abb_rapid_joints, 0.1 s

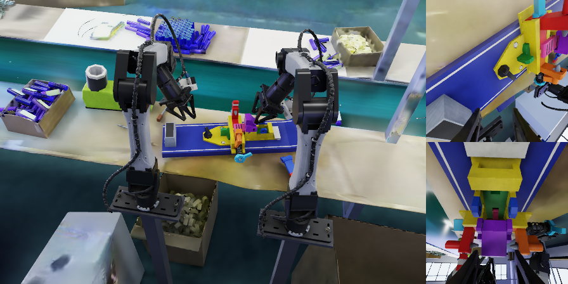R joints 12 106 85 -69 -31 86, 313 -63 118, -12 50 -85, -96 -27 -2, 46. L joints 4 102 76 -76 30 20, 282 156 105, -15 -52 -84, -17 -83 53, 41. Camera -579 -89 970, 66 12 -74, 19 -98 0
T_ROB_R: MoveAbsJ [12.4,106.1,84.6,-69.5,-31.3,86.0], vmax, fine, tool0;
T_ROB_R: g_MoveTo 45.7;
T_ROB_L: MoveAbsJ [4.4,102.4,76.4,-76.3,30.3,19.9], vmax, fine, tool0;
T_ROB_L: g_MoveTo 41.1;

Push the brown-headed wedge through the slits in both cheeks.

T_ROB_R: MoveAbsJ [6.6,96.6,81.8,-71.4,-25.2,64.0], vmax, fine, tool0;
T_ROB_R: g_MoveTo 46.3;
T_ROB_L: MoveAbsJ [7.1,99.7,75.9,-71.0,21.6,19.9], vmax, fine, tool0;
T_ROB_L: g_MoveTo 40.9;
